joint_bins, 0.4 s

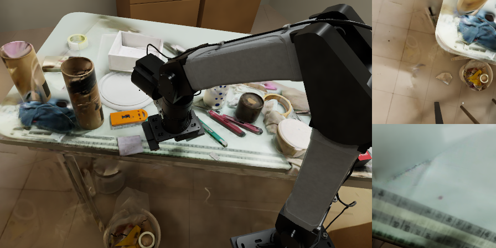R joints 36 103 65 -46 6 27, 278 -117 37, 14 -3 -99, 16 -99 5, 82. L joints 12 76 99 -85 7 11, 273 335 315, 47 -2 -88, -2 -100 1, 92. Camera -87 -5 555, 61 -24 -76, -23 -97 11

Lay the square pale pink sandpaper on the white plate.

146 148 156 123 130 158 243 128 128 128 128 128 128 255
